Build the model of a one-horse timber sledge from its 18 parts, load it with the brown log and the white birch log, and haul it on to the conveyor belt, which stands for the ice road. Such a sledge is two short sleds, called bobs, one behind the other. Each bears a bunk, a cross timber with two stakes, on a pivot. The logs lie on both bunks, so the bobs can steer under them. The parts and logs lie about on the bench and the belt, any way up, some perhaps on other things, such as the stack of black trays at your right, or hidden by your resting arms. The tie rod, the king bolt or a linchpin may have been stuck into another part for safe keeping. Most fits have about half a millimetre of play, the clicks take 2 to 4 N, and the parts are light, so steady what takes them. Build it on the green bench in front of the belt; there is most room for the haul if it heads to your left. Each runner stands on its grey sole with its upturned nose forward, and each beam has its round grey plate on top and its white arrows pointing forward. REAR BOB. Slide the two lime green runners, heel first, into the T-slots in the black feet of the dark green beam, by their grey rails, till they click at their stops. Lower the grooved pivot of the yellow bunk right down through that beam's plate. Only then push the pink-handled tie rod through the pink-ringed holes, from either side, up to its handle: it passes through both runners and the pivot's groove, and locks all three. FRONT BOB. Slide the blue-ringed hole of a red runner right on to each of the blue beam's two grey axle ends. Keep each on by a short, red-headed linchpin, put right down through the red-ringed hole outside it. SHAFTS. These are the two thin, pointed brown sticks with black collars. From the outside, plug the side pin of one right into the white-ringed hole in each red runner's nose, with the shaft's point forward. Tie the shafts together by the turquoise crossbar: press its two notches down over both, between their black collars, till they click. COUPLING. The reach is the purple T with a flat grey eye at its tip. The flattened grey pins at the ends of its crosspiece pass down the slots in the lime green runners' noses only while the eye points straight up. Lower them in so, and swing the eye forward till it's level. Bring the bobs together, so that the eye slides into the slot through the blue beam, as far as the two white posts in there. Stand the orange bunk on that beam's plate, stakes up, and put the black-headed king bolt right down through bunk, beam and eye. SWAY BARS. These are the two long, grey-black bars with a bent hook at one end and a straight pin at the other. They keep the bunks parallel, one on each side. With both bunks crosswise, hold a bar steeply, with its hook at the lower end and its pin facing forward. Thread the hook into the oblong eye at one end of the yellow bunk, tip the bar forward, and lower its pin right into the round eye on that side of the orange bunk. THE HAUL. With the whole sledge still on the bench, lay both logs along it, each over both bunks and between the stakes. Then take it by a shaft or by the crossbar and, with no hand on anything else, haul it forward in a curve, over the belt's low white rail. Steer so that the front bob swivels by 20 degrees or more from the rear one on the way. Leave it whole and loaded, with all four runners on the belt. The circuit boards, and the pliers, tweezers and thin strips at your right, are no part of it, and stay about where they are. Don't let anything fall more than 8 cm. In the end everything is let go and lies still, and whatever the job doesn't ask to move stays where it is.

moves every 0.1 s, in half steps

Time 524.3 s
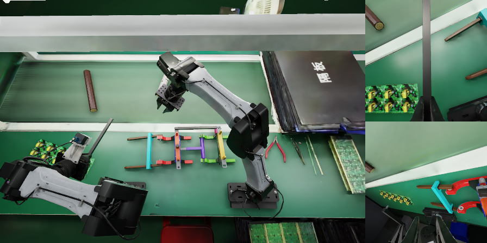C567 R474654325451586485580537453024 L411658283507585552591516462009

R470494503486522511500 L566454547508504504491
R478498503490514506500 L564464547508502504491
R486498503494508506500 L558472549508498506491
R492500502496504504500 L530482539506490506491
R494500504 L524494541508486508491
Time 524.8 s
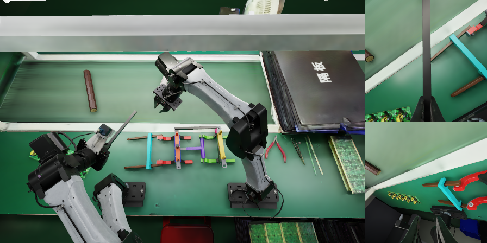C567 R471654325448584485575536445024 L428654291514583554584519449009

R496500504 L522500547508484510491
R496500504 L514496543511488512491
R496500502 L512496552513486513491
L511498560517482515491
L523500559517490515491
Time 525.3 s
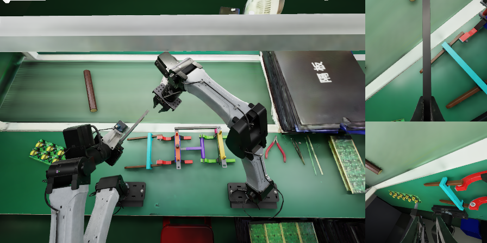C567 R470653325447583485575537445024 L439658295515585551579521442009

L525498567521488513491
L523496577523484513491
L534496579525488513491
L521488569524488509491
R504502500 L515480567526486505491
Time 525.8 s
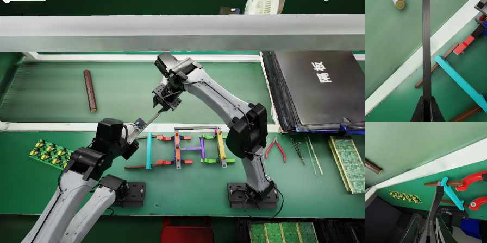C567 R470653325447583485574538445024 L448663302511585552575527439009

L513476563526488505491
L519480557524492505491
L518482551522494503491
L512480548522494503491
L510478546520494501491
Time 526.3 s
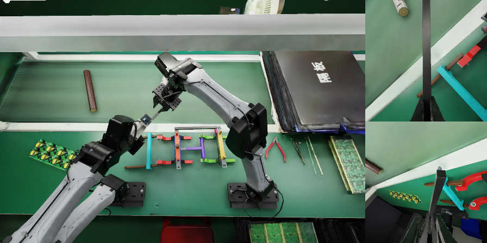C567 R470654325447583485574537445024 L452665307509583554574531440009

L512478544520496501491
L512478542520496501491
L512478540520496501491
L510478538518496501491
L504478536518494499491
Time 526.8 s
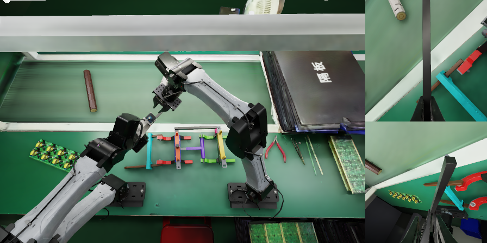C567 R470654325447583484575537445024 L455666309509583554572533439009

L501476532518494499491
L499472530518494499491
L497474528516494499491
L497476526516494499491
L497476526516494499491
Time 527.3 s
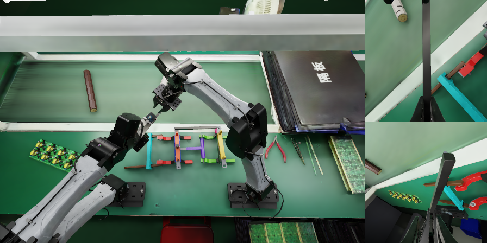C567 R470654325447583484575537445024 L455666310508582556572534440009

L497478522514494499491
L499482516510496500491
L498486510506496498491
L500490506
L502492504
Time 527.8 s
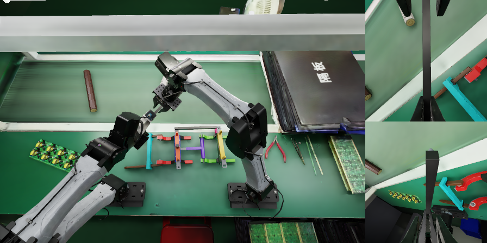C567 R470654325447583484575537445024 L455664313507580560574537443009

L502494502
L502494502
L500494502
L502494502
L502496500
hold
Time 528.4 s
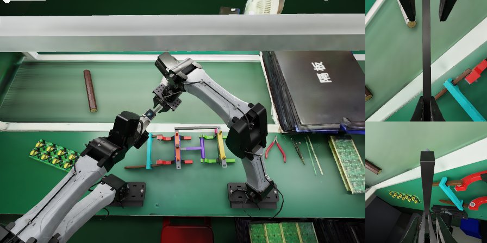C567 R470654325447583484575537445024 L455663313507579561574537444009

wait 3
R490510502
R482520505500500502500
R480526507
R478532507
R478536503
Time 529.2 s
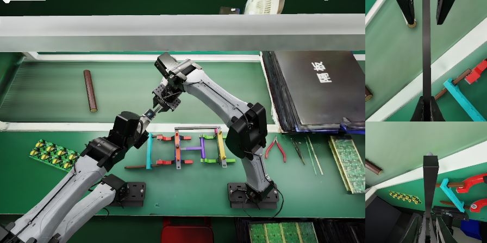C567 R469655326446583485574538445024 L455663313507579561574537444009

R478536501
R480536501
R482530505
R482530503496500500500
R482530501
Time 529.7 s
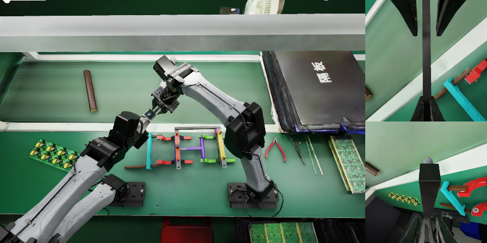C567 R468659325447583484575538445024 L455663313507579561574537444009

R484526501
R486518501
R488514501
R488514501
R488514501
R488516499
R490514500
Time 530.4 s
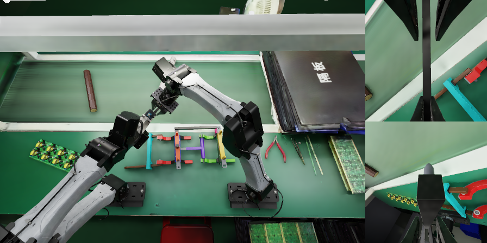C567 R467661325447583483575537445024 L455663313507579561574537444009

R492508500
R496502500
hold
hold
hold
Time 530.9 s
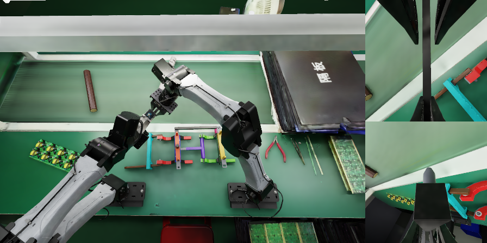C567 R466662325447583483575537445024 L455663313507579561574537444009

R500498500502500498476
R500498500502500498476
R500498500500500500492
R500498502500500500492
R500498502502500500492
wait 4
L496504496498500502514
L492510490494500504513
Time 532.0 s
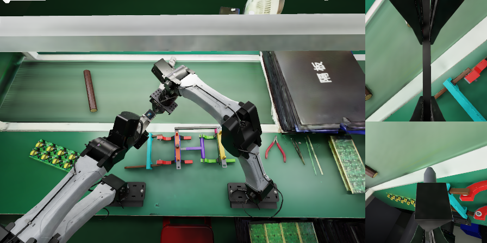C567 R466662325447583483575537445009 L455663313507579561574537444016

L491498480494500504511
L491484472494500504500
L495466472500500500500
L499454478504500498500
L497472484
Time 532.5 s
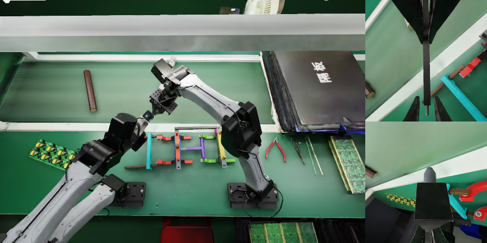C567 R466662325447583483575537445009 L455657310509578562574536443021

L493492488
L492506492496498506500
L494506494498498506500
L494506496
L494504498
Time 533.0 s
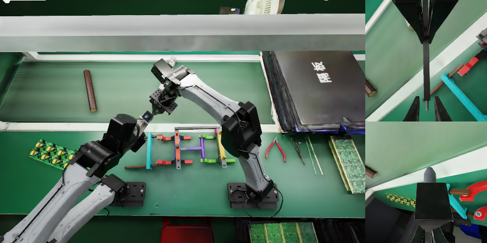C567 R466662325447583483575537445009 L455656309509578562574537443021

L494504498
L496504498
hold
hold
hold
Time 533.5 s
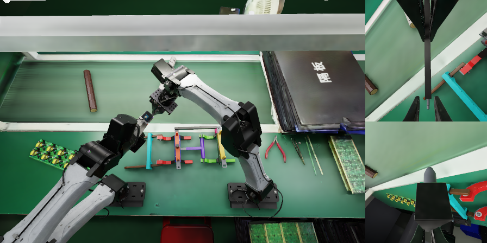C567 R466662325447583483575537445009 L454657308507578562574538444021

hold
R530492493508486500492 L500492498498500500500
R559486487516474501492 L498480496496500500500
R557486481516474501492 L498478496
R571474477520468501492 L502470502
R573466471524460501492 L502474502500500498500
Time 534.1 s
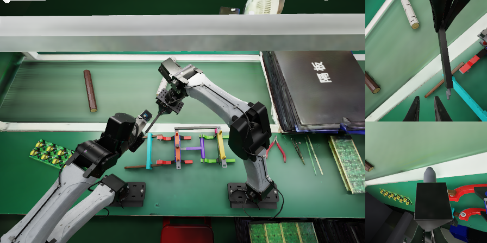C567 R474660324448584484581542458009 L454653308507579561574538444021

R561478469518464499492 L502480502
R567472467520464499492 L502484502
R570466463522460499492 L502492502
R562474463516468497492 L502494502
R564468463520464499492 L502494502
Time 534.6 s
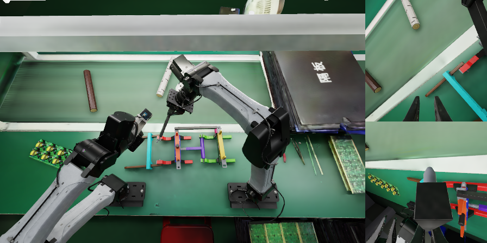C567 R484653320449585485586548482009 L454652308507579561574537444021

R568474459522460497492 L502492502
R578480450526452497492 L502494500
R580478448528450497492 L502498498
R578480446530448497492 L506504496494498496500
R574484447530446497492 L508506494490496496500
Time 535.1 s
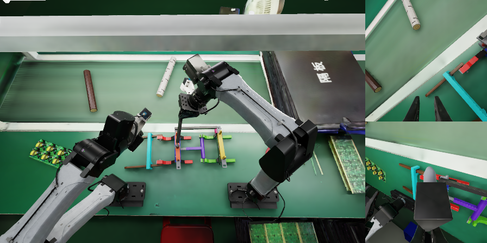C567 R496647313452587488586549514009 L454651308506579561575537444021

R570488447528446497492 L518506491482496495500
R566492447526448497492 L525506487478496493500
R562494445526450499492 L535504484472494491500
R560496443526450499492 L539506482467494489500
R554498444526450499492 L545506480464492490500
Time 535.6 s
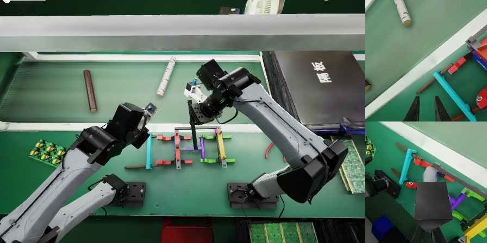C567 R507643305454588491576544547009 L460651308507587548578526442021

R550498446526450499492 L547508478460492490500
R546502444526450497492 L551508474456490490500
R543506442526452497492 L553508474453490488500
R541508442526452497492 L557512471451490488500
R537508442526452497492 L559514467447490488500
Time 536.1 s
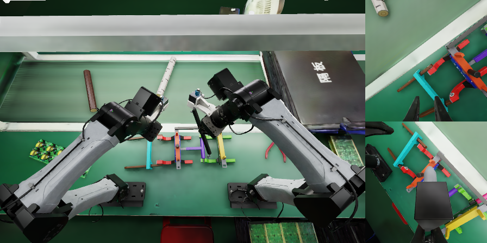C567 R515642298455589495559533574009 L471652307511596525582506443021

R533510442526452497492 L561516467447490486500
R529514441524452497492 L563516467445488486500
R525516441524452497492 L563520467445488488500
R523516443524452497492 L563522467443490489500
R519516443526452497492 L561524467445490488500
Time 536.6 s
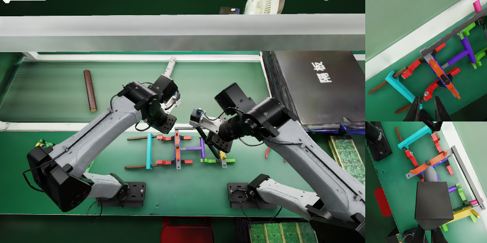C567 R519641288455590499535518592009 L484655307518598498586484451021

R517518443526454497492 L559526465445490488500
R514518445526454499492 L557526465447490488500
R512520447526456499492 L557528465448492490500
R506518450524456501492 L553528468450492490500
R500516450522458501492 L545526468456494492500
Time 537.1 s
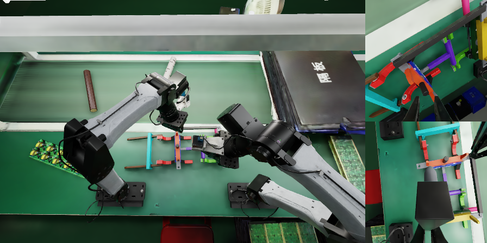C567 R520642278454589502506501600009 L496661305525593474587466463021

R498514462516466501492 L533518469464496494500
R505524478510480500492 L523512471470496495500
R514530491502492498492 L515508475476498497500
R516534495 L511508475478500499500
R516530497498500496492 L507510478480500501500
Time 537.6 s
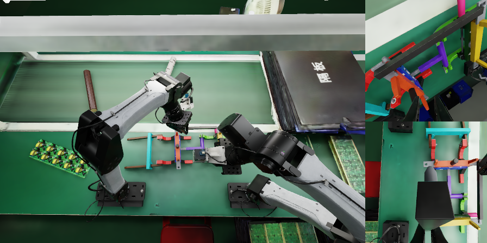C567 R521644275453588502496496600009 L500663305529589465586460469021

R514528495 L505510478482500501500
R514528495 L505510478482500503500
R514528495496502498492 L505510478482500503500
R512524495 L505508478484500503500
R508518496 L501506476484500503500
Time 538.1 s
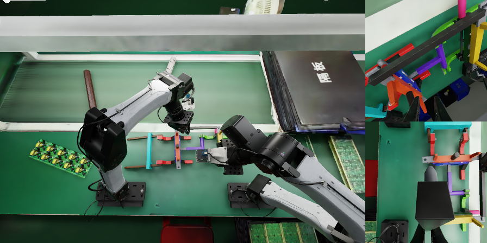C567 R523647275454589503497495600009 L501665305529588462587459471021

R504514494 L499504476486502501500
R502514494 L497502478486502501500
R502514492 L497504478488502503500
R502514492 L497504478488502503500
R502510492 L497504482490502502500
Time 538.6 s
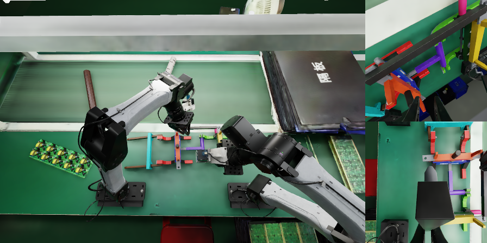C567 R524649275455589502497496600009 L502665303529587459587459473021

R500504494 L497502486492502502500
L498502490
L498500494
hold
hold
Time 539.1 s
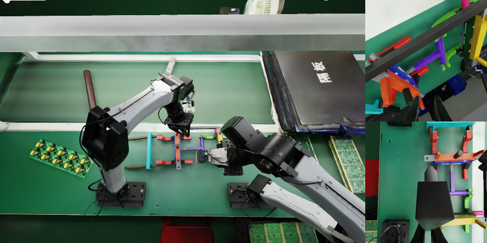C567 R523649274454589501497497600009 L501665302528586456587459474021

hold
hold
R504506502
R506510502502498500492
R506510502
R504506500
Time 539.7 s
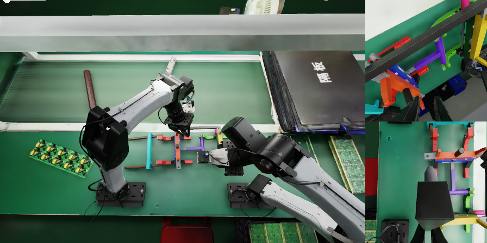C567 R524650274455589501496497600009 L501665302528586456587458473021

R502504502
R504506502
R506508502
R506510502
R506510502
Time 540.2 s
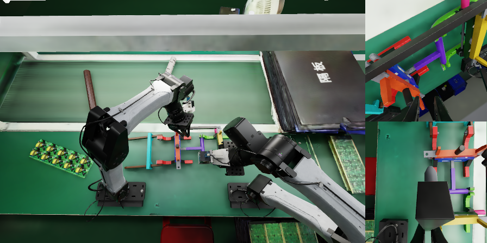C567 R525652274454589501496497600009 L501665302528586456587458473021

R506510500
R504506500
hold
hold
hold
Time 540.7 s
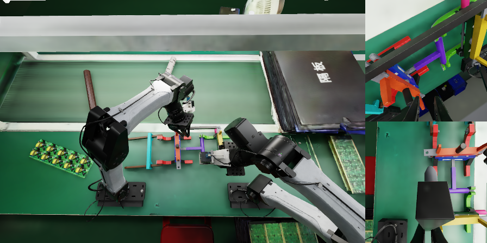C567 R526653274454589501496496600009 L501665302528586456587458473021

hold
R502506506500504494492
R503512512501508488492
R494518510501508478492
R488520509503508472492
R482522507502506466492
R480516511506508464492
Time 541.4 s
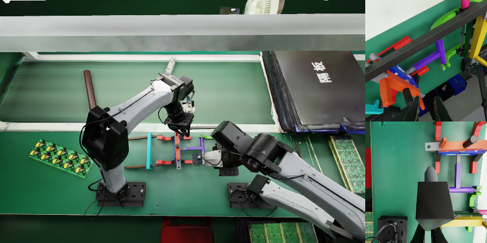C567 R524657274467594500494498600009 L501665302528586456587458473021

R482516511506510462492
R484518509506510462492
R486518509506510462492
R488516509508508460492
R490516506508508460492
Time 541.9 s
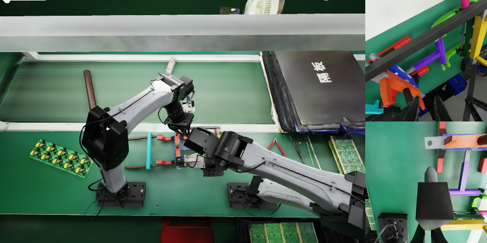C567 R518663274490599500493499600009 L501665302528586456587458473021

R494516506508508460492
R498518506508506460492
R500520508508506458492
R500520506508504458492
R502518506508504458492
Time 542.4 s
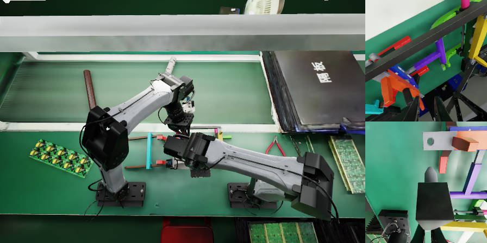C567 R515668274513599500494501600009 L501665302528586456587458473021

R506516504508502458492
R508514504508502460492
R510508504509502468492
R510504504507502474492
R510504504505500476492
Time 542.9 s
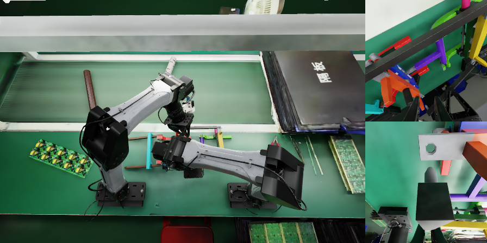C567 R514672274530595501494500600009 L501665302527586456587459473021

R506504504505500476492
R506506502505498476492
R504506502505498480492
R506500504505498484492
R506498504505498488492
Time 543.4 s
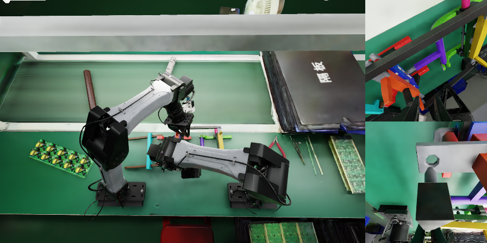C567 R514674274538593501494501600009 L501665302527586456587459473021

R506496504506498490492
R506494504506498492492
R506494504506498492492
R506494504506498492492
R506496504504498492492
R508494502502500492492
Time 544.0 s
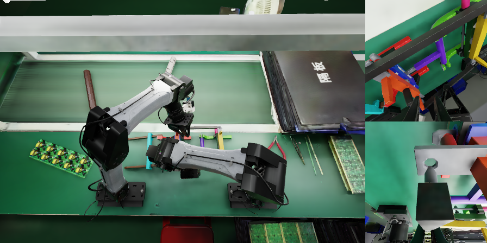C567 R513674274539592503494500600009 L501665302527586456587459473021

R508496502
R508496500
R506498500
hold
hold
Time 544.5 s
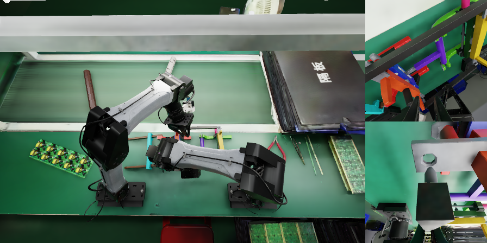C567 R514674274542591503494499600009 L501665302527586456587459473021

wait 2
R498502498
R494504498500500498492
R496504498
R496502498
hold
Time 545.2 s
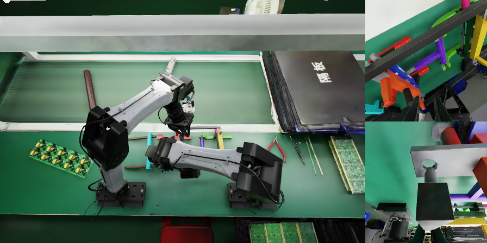C567 R514674274543590503494500600009 L501665302527586456587459473021

hold
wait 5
R500502500500500496492
R502502502502500494492
R502506502502500490492
R504510502501500488492
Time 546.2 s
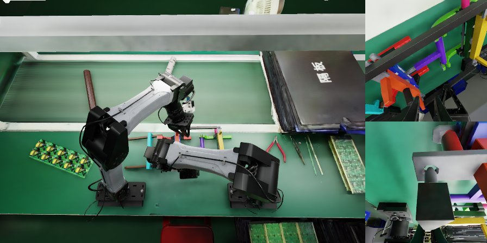C567 R514675274545589503494500600009 L501665302527586456587459473021

R502512500499500488492
R500512500500500490492
R500506500500500494492
hold
R504500502
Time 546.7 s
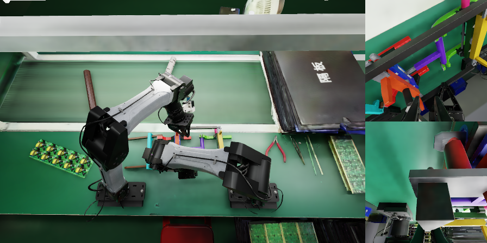C567 R513676274549587503494500600009 L501665302527586456587459473021

R504500502
R504500502
R504500502
hold
R510496498500500494516
R516494495498500490516
R508476496498500492513
R496460496
R480450499500500502500
